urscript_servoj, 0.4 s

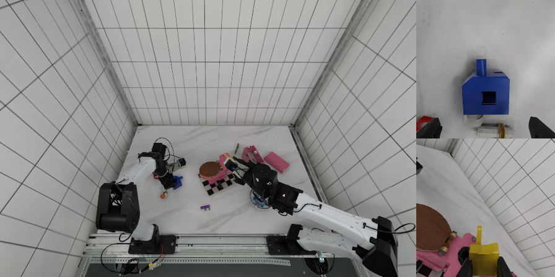R joints 54 61 44 0 22 -33, 268 -48 272, 83 49 -27, 54 -58 60, 25. L joints -3 87 57 -51 12 54, 286 254 75, 14 -22 -97, -85 -53 0, 87. Camera -119 57 882, 64 1 -76, 0 -100 0
servoj([0.9347, 1.0664, 0.7763, -0.0013, 0.3875, -0.5683]) # right
rq_move(188) # right
servoj([-0.0505, 1.5264, 0.9988, -0.8823, 0.2130, 0.9441]) # left
rq_move(16) # left

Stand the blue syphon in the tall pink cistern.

rq_move(255) # right
servoj([-0.0670, 1.5697, 0.9344, -0.7753, 0.2110, 0.9342]) # left
rq_move(14) # left
